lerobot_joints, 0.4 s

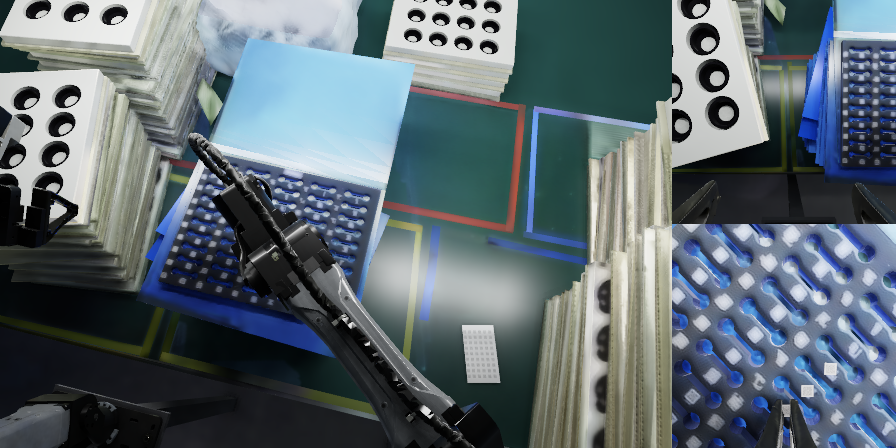R joints 51 123 115 -56 3 5, 335 89 299, 32 31 -89, 71 -70 1, 7. L joints 13 77 99 -84 7 12, 275 354 455, 47 -2 -88, -1 -100 2, 93. Camera 152 -64 943, 35 8 -93, 22 -97 0
{"right_j1.pos": 50.8, "right_j2.pos": 122.6, "right_j3.pos": 114.8, "right_j4.pos": -55.8, "right_j5.pos": 2.6, "right_j6.pos": 4.9, "right_grip.pos": 8, "left_j1.pos": 13.1, "left_j2.pos": 77.3, "left_j3.pos": 98.9, "left_j4.pos": -84.5, "left_j5.pos": 7.1, "left_j6.pos": 11.8, "left_grip.pos": 100}

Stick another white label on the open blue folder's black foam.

{"right_j1.pos": 50.8, "right_j2.pos": 121.7, "right_j3.pos": 115.7, "right_j4.pos": -56.9, "right_j5.pos": 2.5, "right_j6.pos": 5.0, "right_grip.pos": 21, "left_j1.pos": 13.1, "left_j2.pos": 77.3, "left_j3.pos": 98.9, "left_j4.pos": -84.5, "left_j5.pos": 7.1, "left_j6.pos": 11.8, "left_grip.pos": 100}
